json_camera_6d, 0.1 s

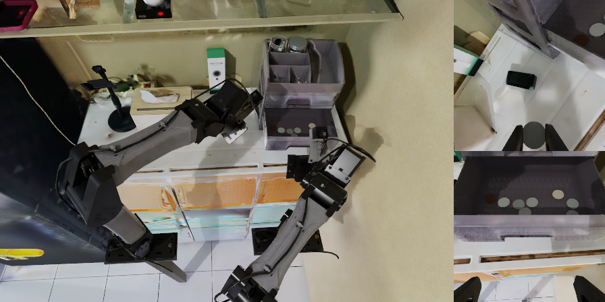R 229 21 752, 1 -34 94, 100 1 0, 91. L 23 -87 782, 28 -11 95, 62 78 -9, 22. Camera 779, 0 -52 -85
{"right": {"position": [0.229, 0.021, 0.752], "rotation": [0.009, -0.941, -0.337, 1.000, 0.011, -0.003], "gripper": 0.091}, "left": {"position": [0.023, -0.087, 0.782], "rotation": [0.732, -0.616, -0.291, 0.620, 0.780, -0.090], "gripper": 0.022}}

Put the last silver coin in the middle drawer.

{"right": {"position": [0.229, 0.021, 0.752], "rotation": [0.009, -0.942, -0.337, 1.000, 0.010, -0.003], "gripper": 0.092}, "left": {"position": [0.058, -0.101, 0.776], "rotation": [0.800, -0.505, -0.324, 0.506, 0.858, -0.089], "gripper": 0.017}}
